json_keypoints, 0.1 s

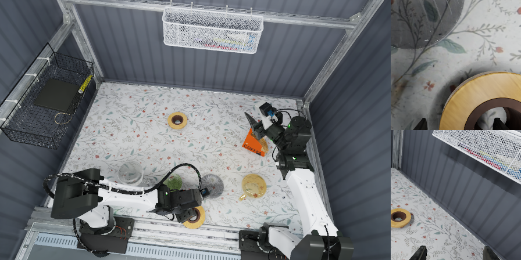R 376 -198 331, 81 58 -11, 58 -75 31, 51. L 97 -3 30, 20 -34 -92, -86 -50 0, 57. Camera -124 -23 956, 54 3 -84, 10 -100 3
{"right": {"points": [279.0, -267.3, 344.6, 355.1, -171.1, 320.4, 396.4, -224.1, 342.5]}, "left": {"points": [73.3, 38.2, 140.5, 63.5, -22.5, 30.4, 130.2, 16.4, 30.1]}}

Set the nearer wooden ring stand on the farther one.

{"right": {"points": [279.0, -267.3, 344.6, 354.7, -170.5, 320.1, 396.7, -224.5, 342.6]}, "left": {"points": [73.3, 38.2, 140.5, 65.3, -21.4, 30.4, 128.2, 15.2, 30.1]}}
